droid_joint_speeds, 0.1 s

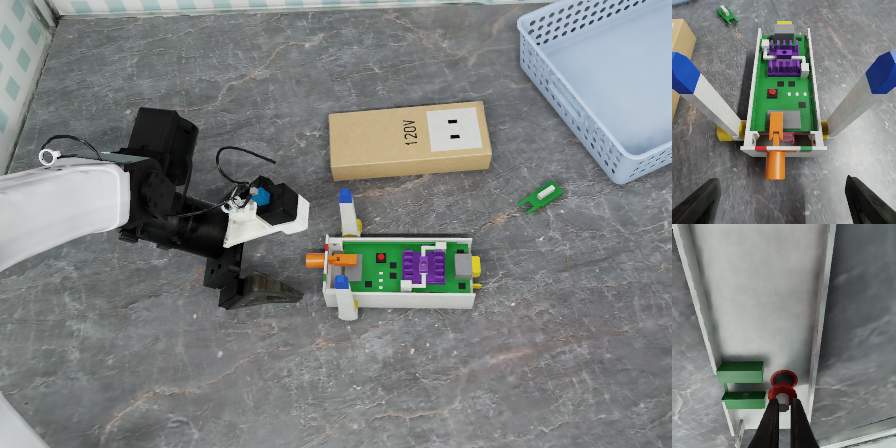R joints -41 80 39 -47 0 -17, 155 -441 33, 2 -2 -100, -42 -91 1, 8. L joints -9 104 55 -31 50 78, 300 132 65, 1 -77 -63, -100 -1 0, 89. Camera -1 5 713, 47 11 -88, 6 -99 -9

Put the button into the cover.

[0.04, 0.10, 0.03, 0.01, 0.05, 0.04, 0.98, 0.00, 0.00, 0.00, 0.00, 0.00, 0.00, 0.03]
